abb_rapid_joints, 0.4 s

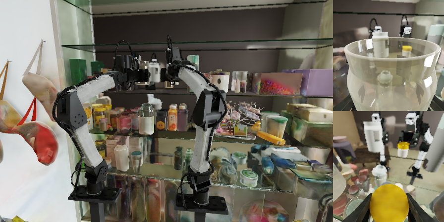R joints 35 82 112 -42 21 5, 356 -58 608, 96 21 -20, 22 -98 0, 52. L joints -26 71 91 -16 -14 1, 361 96 625, 97 -22 5, -22 -98 0, 82. Camera -650 -167 637, 97 12 -21, 12 -99 0
T_ROB_R: MoveAbsJ [34.6,81.7,111.6,-42.4,21.4,4.8], vmax, fine, tool0;
T_ROB_R: g_MoveTo 52.4;
T_ROB_L: MoveAbsJ [-26.3,71.2,90.7,-16.4,-13.7,0.9], vmax, fine, tool0;
T_ROB_L: g_MoveTo 82.5;

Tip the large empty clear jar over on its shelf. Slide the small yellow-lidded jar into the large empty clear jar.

T_ROB_R: MoveAbsJ [38.4,76.4,107.5,-47.2,26.7,7.1], vmax, fine, tool0;
T_ROB_R: g_MoveTo 36.7;
T_ROB_L: MoveAbsJ [-31.4,63.7,85.6,-25.0,-20.9,-0.1], vmax, fine, tool0;
T_ROB_L: g_MoveTo 56.5;
